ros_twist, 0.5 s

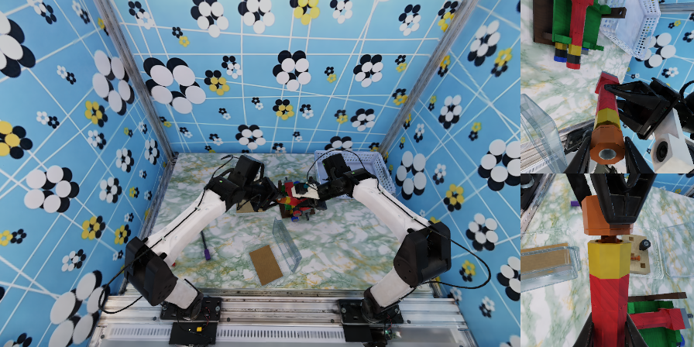R 309 -65 210, 3 75 -67, 97 13 19, 26. L 287 7 267, 23 -75 -63, 31 -55 77, 28. Camera -124 65 896, 64 1 -77, 1 -100 0

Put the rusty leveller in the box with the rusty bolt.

right_twist: {linear: {x: 0.000, y: 0.001, z: 0.001}, angular: {x: 0.00, y: 0.00, z: 0.00}}
right_gripper: {position: 0.000}
left_twist: {linear: {x: -0.001, y: 0.004, z: 0.005}, angular: {x: -0.23, y: 0.81, z: 0.68}}
left_gripper: {position: 0.000}
